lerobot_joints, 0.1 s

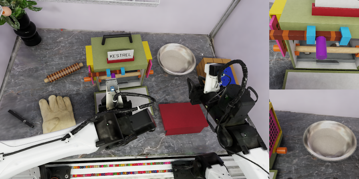R joints 8 42 35 -14 -1 0, 297 -262 237, 92 14 -36, 15 -99 -1, 41. L joints -71 91 70 -46 -62 -66, 251 38 206, 89 12 -45, 14 -99 2, 37. Camera 12 22 734, 44 -10 -89, -5 -99 9
{"right_j1.pos": 7.6, "right_j2.pos": 41.5, "right_j3.pos": 35.3, "right_j4.pos": -14.3, "right_j5.pos": -1.2, "right_j6.pos": -0.5, "right_grip.pos": 45, "left_j1.pos": -71.1, "left_j2.pos": 90.9, "left_j3.pos": 70.3, "left_j4.pos": -46.3, "left_j5.pos": -61.8, "left_j6.pos": -65.8, "left_grip.pos": 40}

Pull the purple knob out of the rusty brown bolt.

{"right_j1.pos": 7.6, "right_j2.pos": 41.5, "right_j3.pos": 35.3, "right_j4.pos": -14.3, "right_j5.pos": -1.2, "right_j6.pos": -0.5, "right_grip.pos": 44, "left_j1.pos": -71.6, "left_j2.pos": 93.0, "left_j3.pos": 73.6, "left_j4.pos": -48.9, "left_j5.pos": -63.6, "left_j6.pos": -65.5, "left_grip.pos": 40}
